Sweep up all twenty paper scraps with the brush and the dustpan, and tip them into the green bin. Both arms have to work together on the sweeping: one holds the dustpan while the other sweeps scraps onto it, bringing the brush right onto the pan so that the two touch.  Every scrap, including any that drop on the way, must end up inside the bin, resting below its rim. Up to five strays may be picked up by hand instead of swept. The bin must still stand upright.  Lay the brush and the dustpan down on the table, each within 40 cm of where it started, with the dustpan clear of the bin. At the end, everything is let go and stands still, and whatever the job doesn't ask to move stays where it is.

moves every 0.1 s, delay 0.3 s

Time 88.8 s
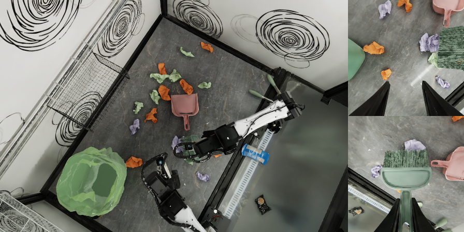C579 R538765271484599498484500599022 L493769240492591541597497525064

R521505525497492499490 L506500539501499504500
R522506525497492498490 L506500538502500504500
R524506524497491497490 L507500538502500504500
R525506524497491497490 L507500538502500504500
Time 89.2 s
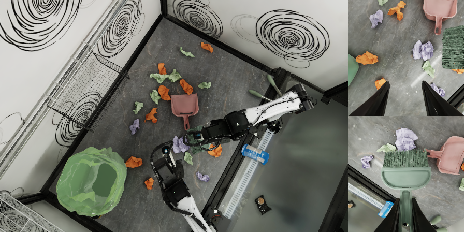C579 R546765283483599496481500598022 L498770251493591542598498522064

R526507525497490496490 L508500539502500504500
R527507526496490496490 L509500540502500504500
R527507525496490496490 L509501539502499504500
R527507524496490496490 L510501539502500504500
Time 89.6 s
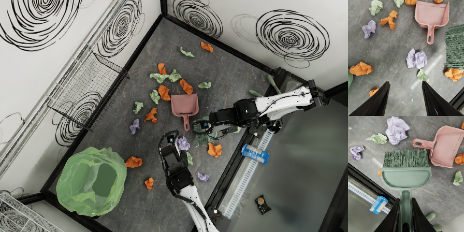C579 R554765294482598496479501598022 L502771262493590543598499518064

R526507524496489497490 L510501539502500503500
R526508524496489497490 L512501540503500503500
R526508525496488497490 L513502540503500503500
R526508523495488496490 L514502538503501502500
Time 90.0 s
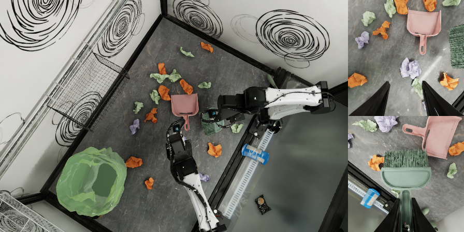C579 R562765306482598495478501597022 L507772273494590544599499515064

R523508519495487497490 L512502535502501502500
R518507511494487497490 L508501528502500502500
R514507506494488497490 L507502523502499502500
R511506504493489498490 L506503519
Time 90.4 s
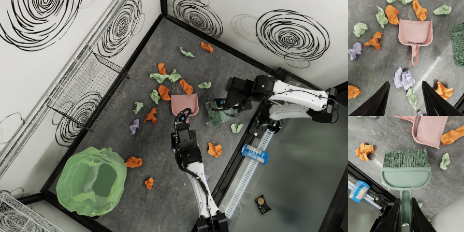C579 R570766318482598496477500597022 L512772284496589545599499511064

R510506503493491498490 L505503518501499503500
R509506501493492498490 L504502517
R506506498493492498490 L503502515
R505506497493493498490 L503502513501499502500
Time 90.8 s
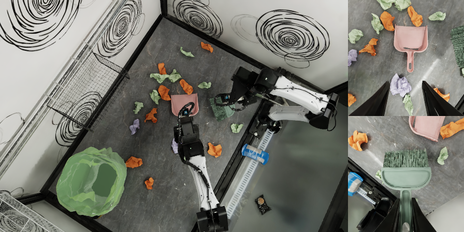C579 R575767323483598495472500596022 L515773290497589546600498510064

R503505496493494499490 L502503511
R501504495494495499490 L500505506499500502500
R498504494494495499490 L500507502
R497503494495496499490 L500508500498500501500
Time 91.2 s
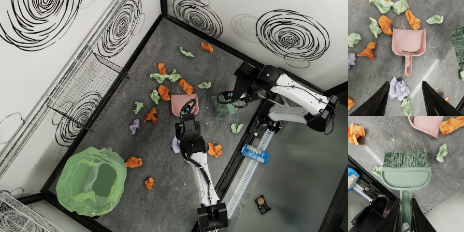C579 R578767327484599495469499595022 L517773294497588547600499509064

R497503494495497499490 L500507500
R497503494495497499490 L500507500
R497503495495498499490 L500507500
R497503495495498499490 L501507500
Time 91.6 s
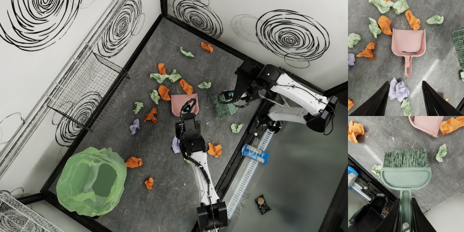C579 R578767327484599495467499595022 L517773294497588547600498509064

R498503495495498499490 L501507500
R498503495495498499490 L501507500
R498503495495498499490 L500508500
R497503495495498499490 L501507500
R497503495494498499490 L500507500
R497503495495498499490 L500506500
R497503495495498500490 L500506500
R497502494495498500490 L500506500
R497502495495498500490 L500506500
R497502494495498500490 L500505500
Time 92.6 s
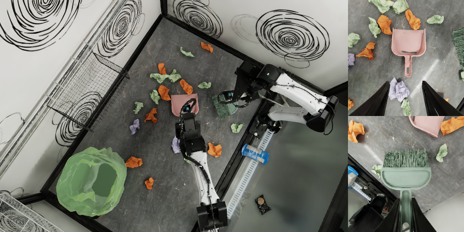C579 R578767327484599495467499594022 L517773294497588547600498509064

R497503494495498500490 L500503500
R497502494495498500490
R498502495495498500490
R498503495495498500490
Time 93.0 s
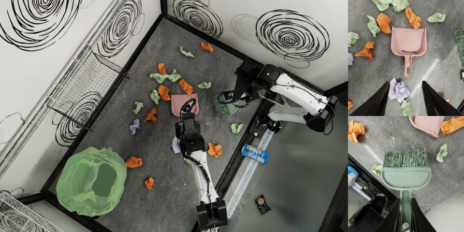C579 R578767327484599495467499594022 L517775294497589546600498509064

R497503494495498500490
R497503494495498499490
R497503494495498499490
R498503495495499499490 L504511506504502499500
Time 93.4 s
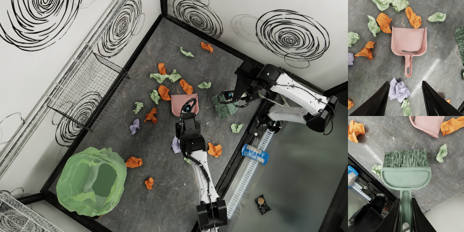C579 R578767327484599495467499594022 L517775294496589546600499509064

R498503495495499499490 L508523512508503498500
R498502495495499499490 L509533517510504498500
R498503495495498499490 L510533523512504498500
R498503495495499499490 L507529527512503498490
R498503495495499499490 L505525526511503499490
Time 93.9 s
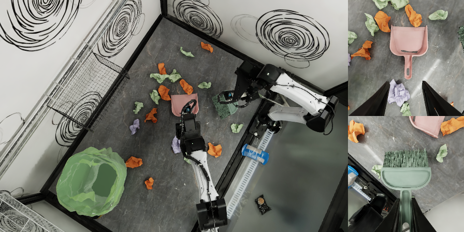C579 R578767327484599495467499594022 L517780294497588547600499509064

R498503494495498499490 L503514521509502499494
R498503495495498499490 L502512517507502499500
R498503495495499499490 L502511514506501498500
R498503495495499499490 L503511511505501498500
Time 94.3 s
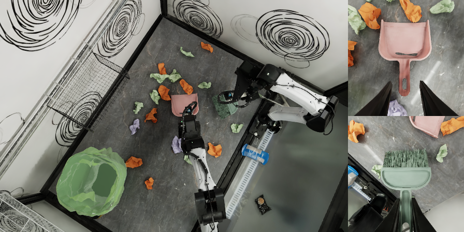C579 R578767327484599495467499594022 L519792298498586551600498507055

R497503494495498499490 L503513508503501498500
R497503494495498499490 L503511506503502498500
R498503495495499499490 L503509507503502498500
R498502495495499499490 L504508506503501498500
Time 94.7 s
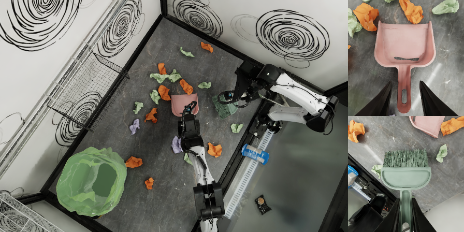C579 R578767327484599495467499594022 L519797301498584554600499506054

R498503495495499499490 L503507505503501498500
R498502495495499499490 L500504503502500499500
R498503495495499499490 L497503502
R498503495495499499490 L497501501501499500500
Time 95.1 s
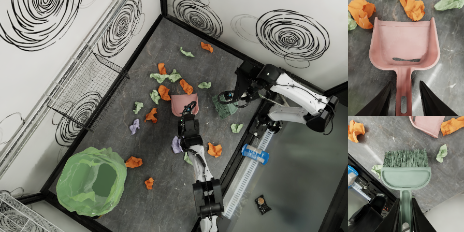C579 R578767327484599495467499594022 L519800302498584554600498506054

R497502495495499499490 L497501501
R498503494495498499490 L498501501
R498503495495499499490 L497501501
R498502495495499499490 L497500501
R498503495495499499490 L497501501
R498503494495498499490 L497501501
R498503495495499499490 L497501501
R498503495495499499490 L497501501
R498503495495499499490 L497501501
R497503494495498499490 L498501501
R497503494495498499490
R498502495496499500490
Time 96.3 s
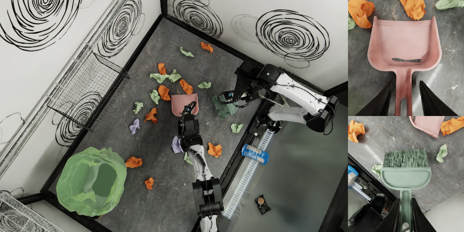C579 R578767327484599495467499594022 L519801303498584554600499506054

R499501496496499500490
R499501496496499500490
R499501496497499500490
R499501495497499500490
